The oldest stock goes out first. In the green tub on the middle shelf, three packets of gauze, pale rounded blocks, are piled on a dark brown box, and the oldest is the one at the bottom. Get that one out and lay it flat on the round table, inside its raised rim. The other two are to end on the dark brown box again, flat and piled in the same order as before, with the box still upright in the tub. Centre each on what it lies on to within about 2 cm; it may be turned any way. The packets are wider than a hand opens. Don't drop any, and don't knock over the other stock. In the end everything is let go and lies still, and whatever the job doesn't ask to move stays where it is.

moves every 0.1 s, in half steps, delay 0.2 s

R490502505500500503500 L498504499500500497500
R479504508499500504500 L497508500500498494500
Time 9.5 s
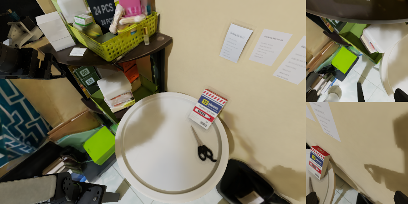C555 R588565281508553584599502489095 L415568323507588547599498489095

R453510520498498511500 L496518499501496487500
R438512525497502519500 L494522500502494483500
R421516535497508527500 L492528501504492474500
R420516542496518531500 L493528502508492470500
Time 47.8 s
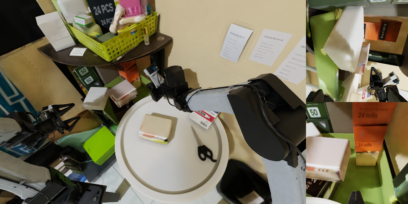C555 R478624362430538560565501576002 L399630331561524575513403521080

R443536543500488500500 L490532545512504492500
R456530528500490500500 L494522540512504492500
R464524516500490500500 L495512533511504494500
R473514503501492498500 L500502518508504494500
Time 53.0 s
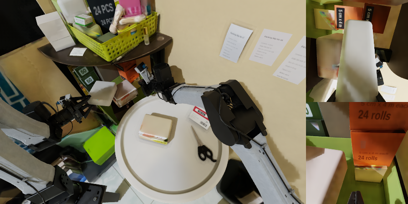C555 R468631372426538556561501579002 L420619339567511573501401514041

L488480505512492508500
L490484505509494505500
L493490502505496504500
hold
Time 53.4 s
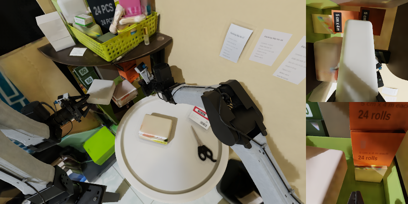C555 R468631372426538556561501579002 L419617339564510576504401509041

hold
L501506498
L501508498
L501508498
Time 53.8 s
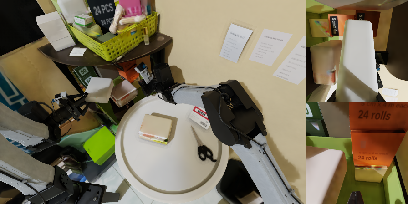C555 R468631372426538556561501579002 L418616340563509577505400508041

L501508498
L501506498
L501504498
L501504498
hold
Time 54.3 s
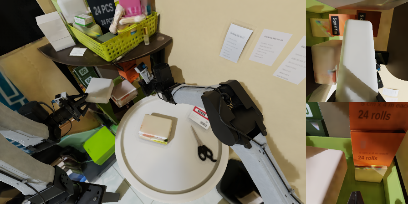C555 R468631372426538556561501579002 L419616339563510577505400509041

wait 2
R492502506
R485506511502498501500
R467510522502494501500
R456514525502492501500
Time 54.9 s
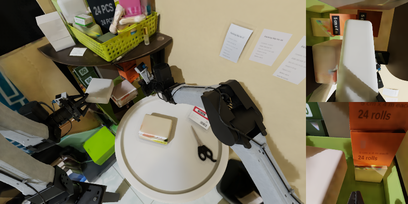C555 R468631373426538556561501579002 L419616339563510577505401509041

R450514520500490500500
R450516509496490499500
R457514491494490498500
R466512478494492498500
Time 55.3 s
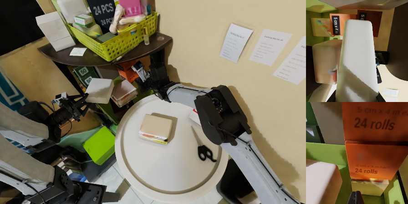C555 R461632379424534556559499580002 L419616339563510577505401509041

R474510466493490496500
R478506465494488498500
R479506460494480498500
R480502456497474497500
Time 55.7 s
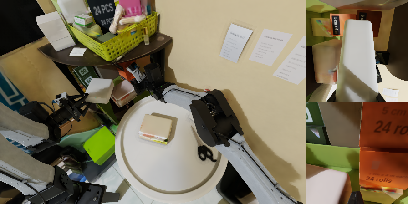C555 R456634376423535553557500582002 L419616339563510577505401509041

R478492452498468499500
R478492449498464499500
R481490454498466499500
R485486460498470499500
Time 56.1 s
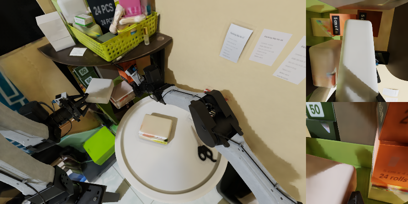C555 R454636372418536545548501588002 L419616339563510577505401509040

R496480478500478500500
R505472494500486500500
R520456507500494500500
R532444512502498501500
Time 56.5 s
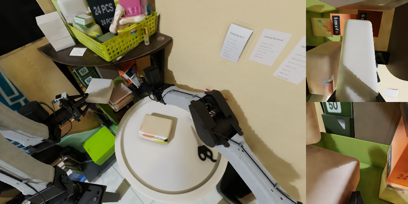C555 R453636368415537536540501592002 L419616339563510577505401509040

R546432514502504501500
R559414515502508501500
R567398508505510504500
R571390504509512508500
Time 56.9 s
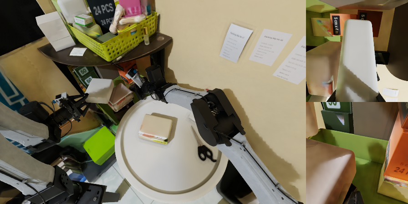C555 R458637368416540536541504591002 L419616339563510577505401509040

R578398496511512509500
R580408493513512509500
R569418494512510508500
R555422498513508509500
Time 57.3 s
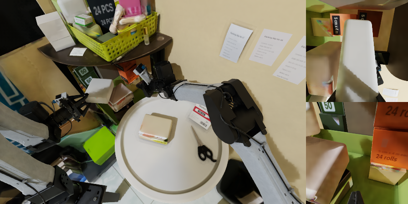C555 R469630366418540540546504589002 L419616339563510577505401509040

R531426504513504509500
R517434505512502508500
R509440505508502507500
R507444504506502505500
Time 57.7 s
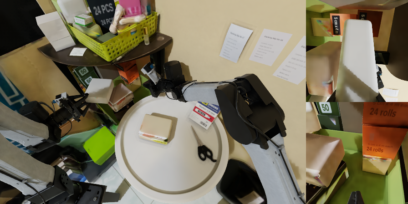C555 R475628366419538544548502587002 L419616339563510577505401509040

R507446504506502505500
R507446504506502505500
R507450504506500505500
R507466504
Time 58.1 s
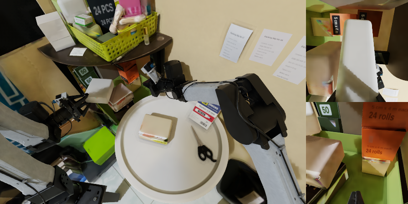C555 R475625366418537544549502587002 L419616339563510577505401509040

R506488502
R501508498
R497514495
R497514495
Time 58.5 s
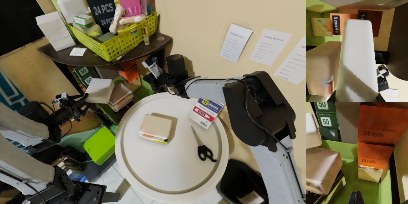C555 R476619367418534547550500587002 L419616339563510577505401509040

R497514495
R498514496
R498514496
R500512497
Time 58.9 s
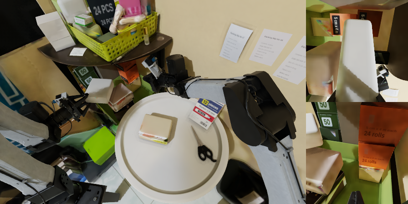C555 R476619367418533546549501587002 L419616339563510577505401509040

R500512500
R500510500
R500510500
R499508492 L507500504501504498500
R502508483 L514500505500508497500
R503504466497502497500 L526500510501516496500
R504484453 L535494515501522496500
R498452445507502501500 L541496520504526495500
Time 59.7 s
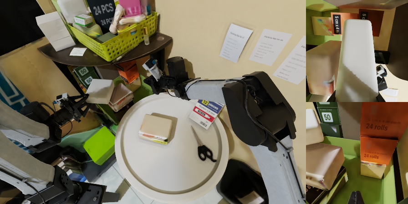C555 R478625364418538544549504587002 L420618339565510576503401510040

R494422444516502503500 L544498520504526495500
R498404445517502505540 L541506517502524494500
R509404441516502503540 L539508516502524494500
R526400437511502499540 L528506514505518497500
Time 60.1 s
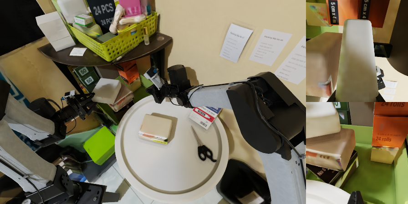C555 R479625352419541542548505587020 L426619341574508566502401510040

R535396433508502497540 L519504512505514497500
R542400431507502495540 L509500508506508500500
R544412429505502494525 L505498507506506500500
R545438433504502493510 L505496507504504501500
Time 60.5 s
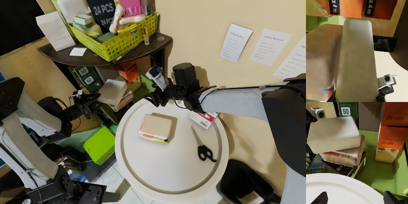C555 R485611341420541543549504587084 L430622342579506561500400510040

R549458439501502490500 L502498507
R544474450499502492500 L502498507
R539478462501502493500 L502496507
R524484479504502495500 L502498507
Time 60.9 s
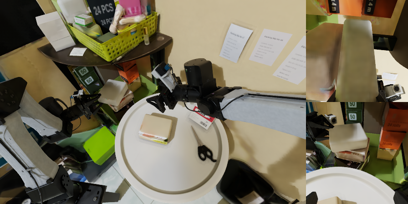C555 R491603331420543542548503587094 L430622342580505560500400509040

R518486492504502495500 L502498507
R511488499505502497500 L502498507
R509486502505502497500 L502498507
R507484504507502498500 L502500504
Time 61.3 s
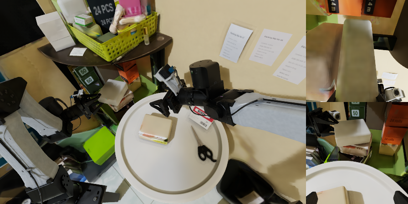C555 R493603327421545542548504587094 L430622343580505560500400508040

R507482504508502499500
R507482504507502501500
R505486504
R503494503
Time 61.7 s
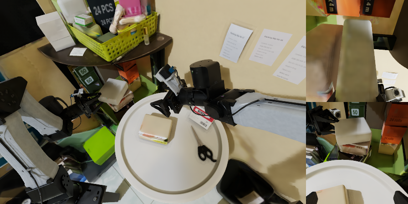C555 R494601328421545543549502587094 L430621343580505559500400507040

hold
hold
hold
hold
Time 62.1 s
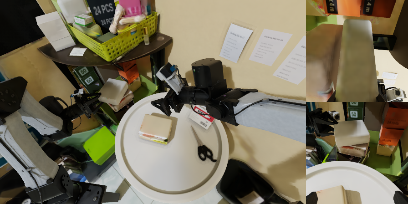C555 R494601328422544543549501587094 L430621343580505559500400508040

hold
L500502503
L502506504
L502506504500498500535
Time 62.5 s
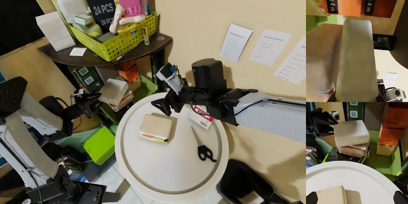C555 R494601328422544544549501587094 L430622343580505559500400508040

L502502501503498500535
L499498502503498500521
hold
hold
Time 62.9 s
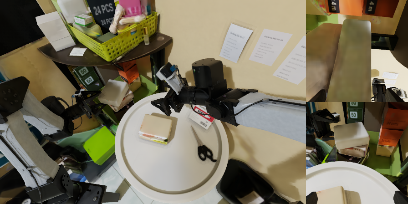C555 R494600328421544544549501587094 L431623343581505559500400508074

hold
L488500495
L479500487497494500500
L464500474497488503500
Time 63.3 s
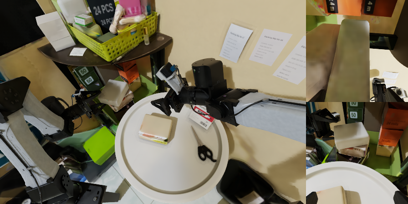C555 R494600328421544544549501587094 L431622343581504559500400507074

L451498462499482504500
L447484451499478507521
L450474445502476510521
L455468445502476510511
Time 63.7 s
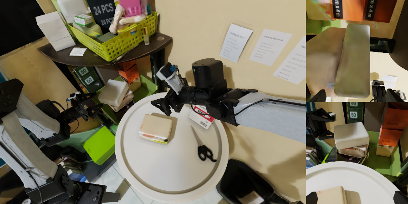C555 R494600328421544544549501587094 L424622340575506566501400509083

L458470447501476508500
L466480457495478506500
L472488465492480503500
L486500477490488502500
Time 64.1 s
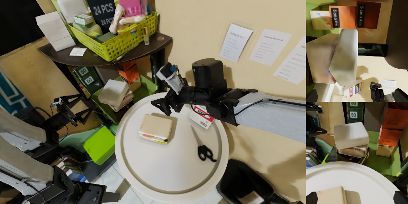C555 R494600328421544544549501587094 L416615332565508576505400506094

L495512485489492498500
L499516489490496496500
L499514492493496496500
L499510492
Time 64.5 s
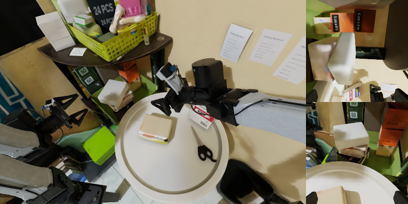C555 R494600328421544544549501587094 L414614330561510578506401508094

L499508492
L500506494
L500502497
hold
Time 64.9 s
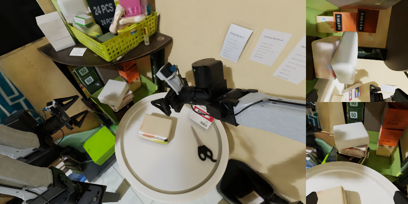C555 R494600328421544544549501587094 L415615329561511579504401511094

hold
hold
hold
hold
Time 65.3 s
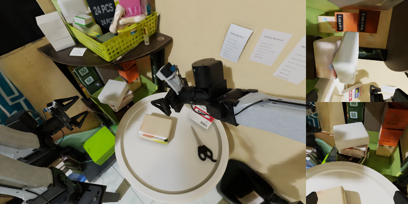C555 R494600328421544544549501587094 L414616329560511579504401511094

hold
hold
hold
hold
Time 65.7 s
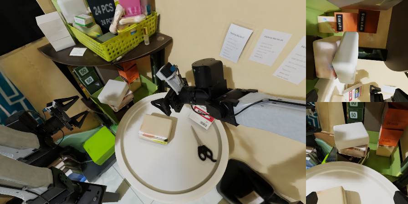C555 R494600328421544544549501587094 L414615329560511579505401511094

hold
hold
hold
hold
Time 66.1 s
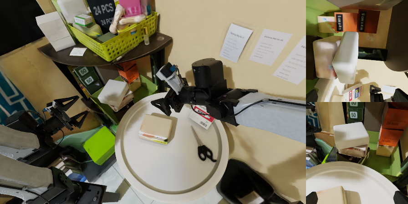C555 R494600328421544544549501587094 L414615329560511579505401511094

hold
hold
hold
hold
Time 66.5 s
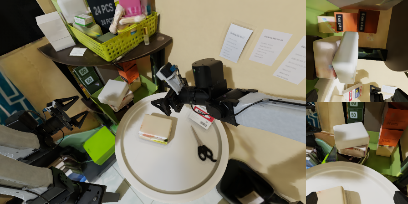C555 R494600328421544544549501587094 L414615329560511579505401511094

done
